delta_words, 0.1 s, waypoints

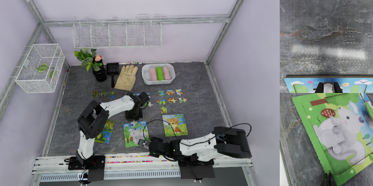R 42 944 234, -55 74 37, 28 -25 92, 0. L -40 937 389, -2 100 -2, 99 2 11, 12. Camera 970, 0 85 53, 100 0 0

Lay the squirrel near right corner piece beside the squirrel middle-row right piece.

R left 50 up 30 away 10 tipaway 2 cw 1 tipleft 9 L left 10 up 10 away 30 tipaway 1 cw 3 tipright 1 close 12
